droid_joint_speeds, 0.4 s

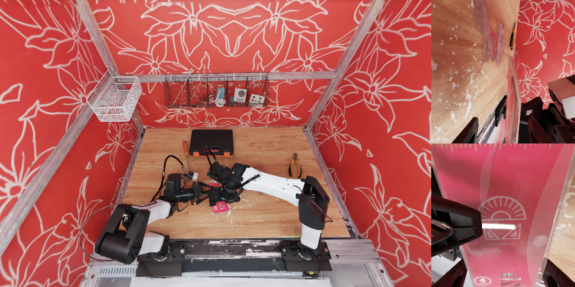R joints 59 108 88 -59 -13 45, 172 52 117, -8 28 -96, 25 -92 -29, 85. L joints -15 77 16 28 55 -63, 227 99 110, 26 -92 -30, 10 -28 95, 56. Camera -131 61 897, 64 1 -77, -1 -100 -2

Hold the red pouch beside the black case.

[0.00, 0.00, 0.00, 0.00, 0.00, 0.00, 0.53, 0.00, 0.00, 0.00, 0.00, -0.01, 0.00, 0.42]
